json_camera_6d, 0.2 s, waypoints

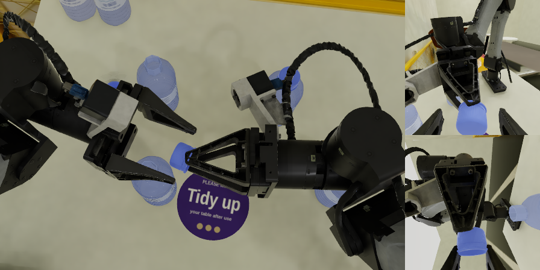R -7 32 489, -100 -2 5, 4 32 95, 30. L -31 20 486, 93 36 -10, -37 89 -26, 62. Camera 701, 0 -29 -96
{"right": {"position": [-0.007, 0.032, 0.489], "rotation": [0.036, -0.947, 0.319, 0.041, 0.320, 0.947], "gripper": 0.030}, "left": {"position": [-0.031, 0.020, 0.486], "rotation": [0.001, -0.277, -0.961, -0.372, 0.892, -0.257], "gripper": 0.062}}

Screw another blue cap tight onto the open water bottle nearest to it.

{"right": {"position": [-0.006, 0.030, 0.487], "rotation": [-0.016, -0.954, 0.298, 0.042, 0.297, 0.954], "gripper": 0.000}, "left": {"position": [-0.032, 0.022, 0.491], "rotation": [0.019, -0.294, -0.955, -0.388, 0.879, -0.278], "gripper": 0.062}}
